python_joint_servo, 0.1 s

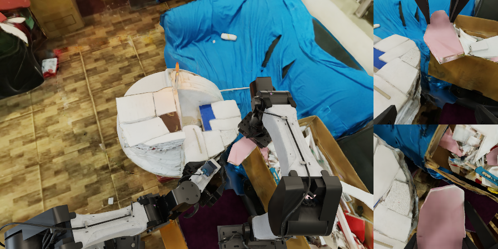R joints -3 91 74 -70 4 43, 291 -257 320, 6 -7 -100, -72 -69 0, 44. L joints -69 81 29 25 -17 -8, 184 -115 309, 58 -69 -43, -77 -64 -1, 86. Camera -10 -32 1044, 45 -1 -89, -5 -100 -1
right.servo_j([-0.054, 1.591, 1.297, -1.216, 0.064, 0.747])
right.gripper.move(0.044)
left.servo_j([-1.208, 1.416, 0.504, 0.444, -0.295, -0.146])
left.gripper.move(0.086)

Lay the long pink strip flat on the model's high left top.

right.servo_j([-0.015, 1.552, 1.312, -1.239, 0.113, 0.871])
right.gripper.move(0.000)
left.servo_j([-1.188, 1.462, 0.547, 0.524, -0.273, -0.108])
left.gripper.move(0.085)
